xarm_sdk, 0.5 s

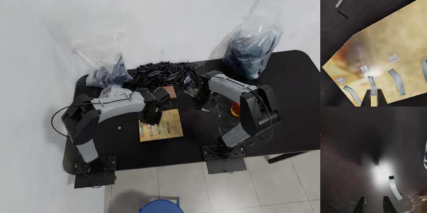R 237 -228 56, 4 0 -100, 58 -82 2, 25. L 171 25 57, 4 -2 -100, -38 -93 1, 10. Camera -173 3 854, 47 -3 -88, -10 -100 -2
right.set_servo_cartesian([236.9, -227.5, 56.3, 179.0, -1.9, 35.3])
right.set_gripper_position(227)
left.set_servo_cartesian([170.7, 25.2, 57.4, 179.6, -2.4, -22.2])
left.set_gripper_position(92)

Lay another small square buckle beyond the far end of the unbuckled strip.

right.set_servo_cartesian([244.7, -271.9, 25.9, 177.2, -1.8, 56.3])
right.set_gripper_position(231)
left.set_servo_cartesian([190.9, -55.3, 38.3, 178.1, -0.5, 2.0])
left.set_gripper_position(0)
